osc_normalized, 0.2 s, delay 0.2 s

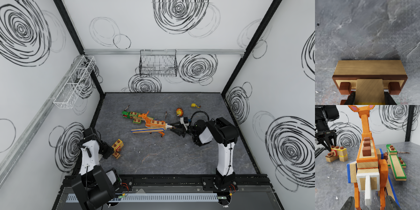R 320 -43 107, 14 99 2, 99 -14 -6, 37. L 171 359 63, 20 -16 -97, 59 81 -1, 32. Camera -126 65 886, 64 -1 -77, 0 -100 1

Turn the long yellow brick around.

[0.000, 0.000, 0.000, 0.000, 0.000, 0.000, 0.16, 0.051, 0.021, 0.052, 0.104, -0.017, -0.395, 0.60]
